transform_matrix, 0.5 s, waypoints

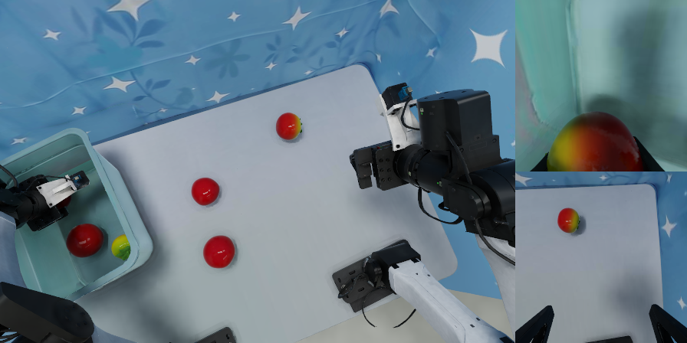R 217 -264 244, 48 -7 -87, -15 -99 0, 94. L 467 391 45, 33 3 -94, -94 -10 -33, 59. Camera 149 4 754, 24 -11 -96, -42 -91 0
right matrix: 0.863 -0.151 0.482 0.217 -0.133 -0.989 -0.072 -0.264 0.487 -0.002 -0.873 0.244; gripper: 0.094
left matrix: 0.104 -0.937 0.334 0.467 -0.995 -0.102 0.026 0.391 0.010 -0.335 -0.942 0.045; gripper: 0.059

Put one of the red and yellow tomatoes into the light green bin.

right matrix: 0.863 -0.149 0.483 0.217 -0.131 -0.989 -0.071 -0.264 0.489 -0.002 -0.872 0.244
left matrix: 0.106 -0.940 0.324 0.466 -0.994 -0.100 0.034 0.388 0.001 -0.326 -0.945 0.030; gripper: 0.018
